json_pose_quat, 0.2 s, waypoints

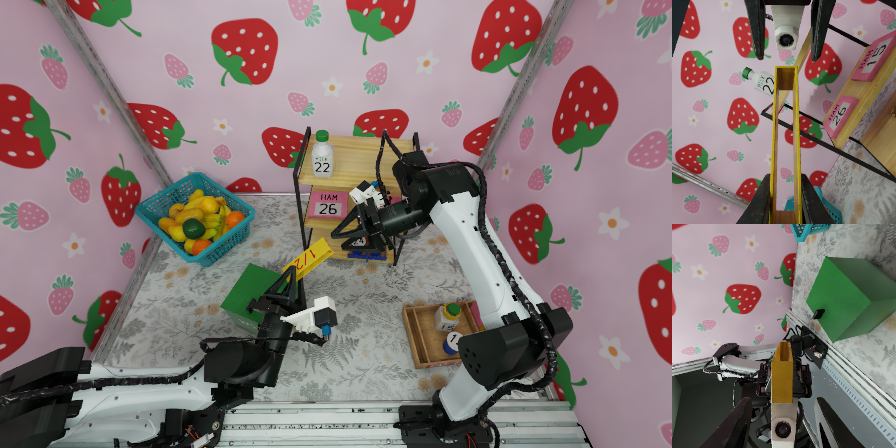R 274 -72 344, -12 90 -42, 6 -41 -91, 44. L 227 23 297, 95 -25 18, 6 -43 -90, 17. Camera -52 -59 791, 63 0 -77, -1 -100 0
{"right": {"position": [0.274, -0.072, 0.344], "rotation": [0.538, -0.840, -0.059, 0.033], "gripper": 0.044}, "left": {"position": [0.227, 0.023, 0.297], "rotation": [0.334, -0.485, 0.417, -0.692], "gripper": 0.017}}

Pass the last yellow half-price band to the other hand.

{"right": {"position": [0.273, -0.060, 0.340], "rotation": [0.528, -0.847, -0.057, 0.028], "gripper": 0.045}, "left": {"gripper": 0.000}}
